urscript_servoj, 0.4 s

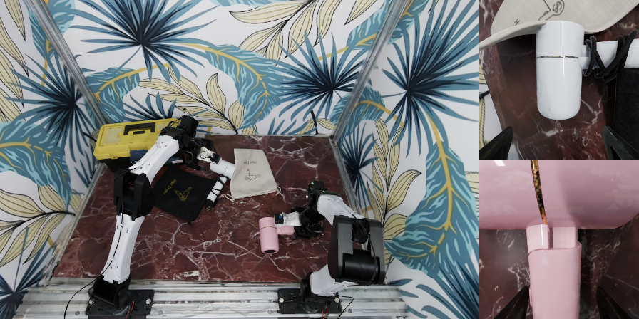R joints -7 88 46 -48 -18 -99, 235 -282 21, 1 31 -95, 100 1 1, 62. L joints -19 142 135 -59 23 96, 518 55 93, 21 -49 -85, -82 39 -43, 88. Camera -111 -58 886, 62 -2 -78, -1 -100 2
servoj([-0.1283, 1.5394, 0.8000, -0.8435, -0.3146, -1.7206]) # right
rq_move(82) # right
servoj([-0.3331, 2.4720, 2.3555, -1.0286, 0.3942, 1.6669]) # left
rq_move(8) # left

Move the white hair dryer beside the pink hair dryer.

servoj([-0.1252, 1.5384, 0.8075, -0.8754, -0.3473, -1.7259]) # right
servoj([-0.3626, 2.5153, 2.2510, -0.8511, 0.4284, 1.6519]) # left
rq_move(4) # left
